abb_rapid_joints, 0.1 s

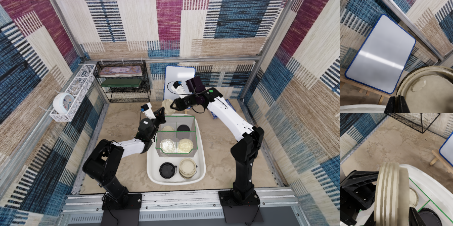R joints 31 112 121 -53 -23 2, 412 18 300, 34 68 -65, 69 -65 -32, 30. L joints -29 94 44 56 -5 -38, 430 85 254, 91 -40 7, -35 -69 63, 6. Camera -138 43 891, 64 0 -77, -3 -100 -2
T_ROB_R: MoveAbsJ [31.2,112.2,121.1,-53.5,-23.4,2.2], vmax, fine, tool0;
T_ROB_R: g_MoveTo 30.2;
T_ROB_L: MoveAbsJ [-29.2,94.2,43.6,55.7,-5.5,-38.0], vmax, fine, tool0;
T_ROB_L: g_MoveTo 6.4;

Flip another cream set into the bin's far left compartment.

T_ROB_R: MoveAbsJ [31.2,112.2,121.2,-53.5,-23.5,2.2], vmax, fine, tool0;
T_ROB_R: g_MoveTo 15.3;
T_ROB_L: g_MoveTo 20.7;
